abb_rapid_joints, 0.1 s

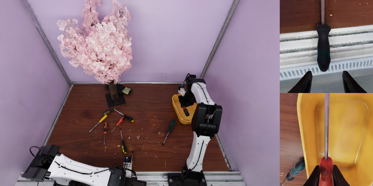R joints -8 120 107 -70 -2 -18, 425 -357 102, 9 2 -100, 18 -98 -1, 20. L joints -100 93 64 -56 -9 -95, -28 4 70, 13 -11 -99, -9 -99 10, 52. Camera -125 -54 860, 66 0 -75, 0 -100 0
T_ROB_R: MoveAbsJ [-7.6,120.3,107.0,-69.9,-1.5,-17.8], vmax, fine, tool0;
T_ROB_R: g_MoveTo 20.1;
T_ROB_L: MoveAbsJ [-99.9,93.3,64.2,-55.6,-8.8,-94.8], vmax, fine, tool0;
T_ROB_L: g_MoveTo 51.7;

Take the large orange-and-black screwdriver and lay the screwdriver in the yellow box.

T_ROB_R: MoveAbsJ [-7.8,120.7,106.5,-69.0,-1.6,-17.8], vmax, fine, tool0;
T_ROB_R: g_MoveTo 0.0;
T_ROB_L: MoveAbsJ [-99.6,93.6,63.6,-54.4,-8.6,-94.5], vmax, fine, tool0;
T_ROB_L: g_MoveTo 52.3;
